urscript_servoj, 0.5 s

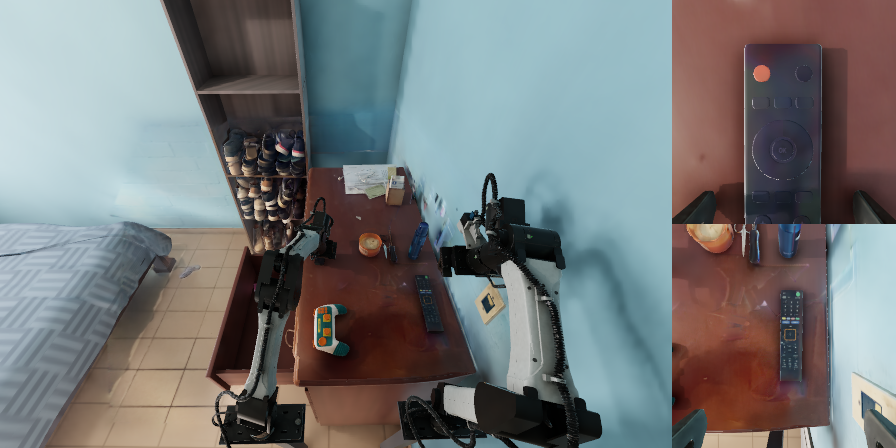R joints -14 77 98 -85 -7 -10, 270 -274 305, 45 1 -89, -3 -100 -2, 94. L joints -15 138 111 -38 -3 -6, 545 92 14, 41 -6 -91, -14 -99 0, 82. Camera -96 43 839, 70 -1 -72, -2 -100 0
servoj([-0.2385, 1.3393, 1.7025, -1.4798, -0.1150, -0.1777]) # right
rq_move(0) # right
servoj([-0.2609, 2.4166, 1.9331, -0.6618, -0.0487, -0.1092]) # left
rq_move(34) # left

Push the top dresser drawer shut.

servoj([-0.1442, 2.1195, 1.7614, -0.8515, 0.1131, 0.0124]) # left
rq_move(92) # left
